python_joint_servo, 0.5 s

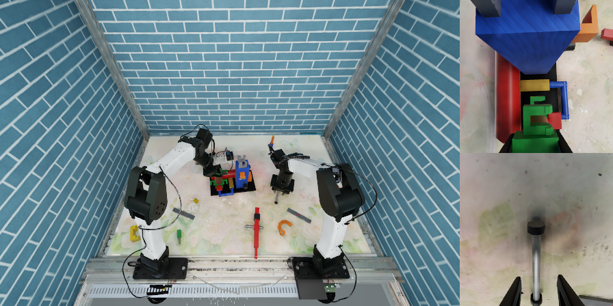R joints 18 109 71 -52 0 36, 321 -202 30, -2 -1 -100, -32 -95 1, 33. L joints -21 109 90 -55 26 58, 367 85 139, 7 -50 -87, -99 -12 -1, 36. Camera -123 35 861, 64 0 -77, 0 -100 -1
right.servo_j([0.308, 1.910, 1.243, -0.903, -0.007, 0.627])
right.gripper.move(0.033)
left.servo_j([-0.365, 1.908, 1.579, -0.959, 0.448, 1.018])
left.gripper.move(0.036)

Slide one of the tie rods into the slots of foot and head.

right.servo_j([0.310, 1.932, 1.206, -0.830, -0.007, 0.628])
right.gripper.move(0.032)
left.servo_j([-0.365, 1.919, 1.578, -0.962, 0.443, 1.015])
left.gripper.move(0.000)
